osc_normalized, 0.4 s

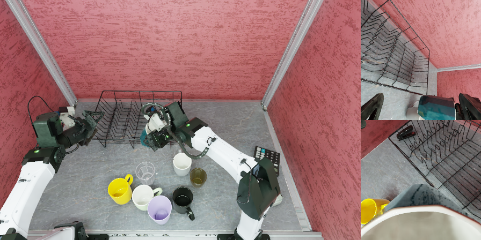R 344 45 216, 32 64 -69, 77 -60 -21, 79. L 369 251 275, 81 -45 -37, 10 -52 85, 99. Camera -107 -58 879, 63 -1 -78, 0 -100 1

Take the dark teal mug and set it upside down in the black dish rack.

[0.006, -0.046, -0.022, 0.175, -0.115, 0.022, 0.24, 0.005, -0.130, -0.007, -0.207, 0.118, -0.104, -1.00]
